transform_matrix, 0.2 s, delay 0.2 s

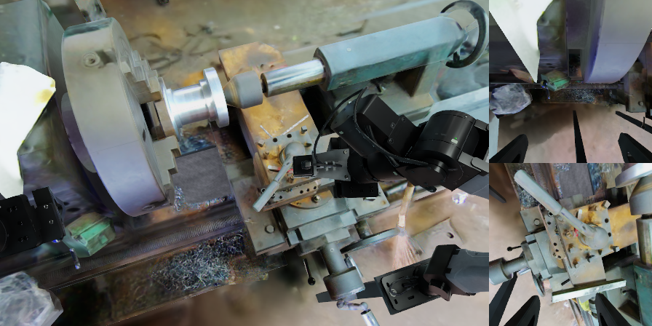R 244 -138 329, 35 17 -92, 92 -27 30, 55. L 276 358 437, 47 -1 -88, 2 -100 2, 92. Camera 67 93 893, 39 -12 -91, -30 -95 0
right matrix: 0.194 0.916 0.352 0.244 0.949 -0.265 0.169 -0.138 0.248 0.302 -0.921 0.329; gripper: 0.055
left matrix: 0.880 0.018 0.474 0.276 0.023 -1.000 -0.005 0.358 0.474 0.016 -0.881 0.437; gripper: 0.092

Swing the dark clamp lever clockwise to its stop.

right matrix: -0.480 0.824 0.300 0.240 0.877 0.454 0.156 -0.026 -0.008 0.338 -0.941 0.270
